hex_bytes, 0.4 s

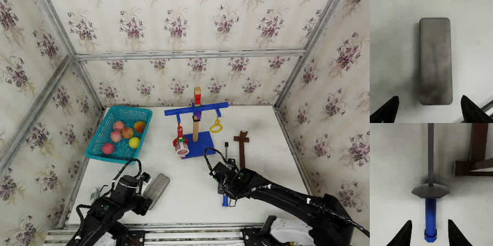R 179 843 303, 4 95 31, 99 0 -13, 45. L -193 840 262, 27 86 43, 86 -1 -51, 81. Camera 923, -1 78 63, 100 1 0

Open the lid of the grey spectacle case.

80080080080080080082EA088299558339167D127E
